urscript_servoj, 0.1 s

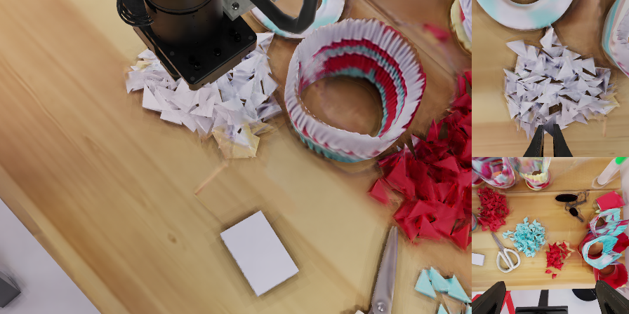R joints -13 77 98 -85 -6 -10, 271 -357 300, 44 0 -90, -3 -100 -1, 92. L joints -35 112 83 -58 -4 -29, 311 104 53, 8 3 -100, -10 -99 -4, 11. Camera 118 -131 620, 26 24 -94, 73 -69 3
servoj([-0.2347, 1.3497, 1.7078, -1.4841, -0.1000, -0.1801]) # right
rq_move(0) # right
servoj([-0.6184, 1.9554, 1.4424, -1.0106, -0.0700, -0.5133]) # left
rq_move(224) # left

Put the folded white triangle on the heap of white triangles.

servoj([-0.5843, 1.9737, 1.4633, -0.9756, -0.0380, -0.3934]) # left
rq_move(240) # left
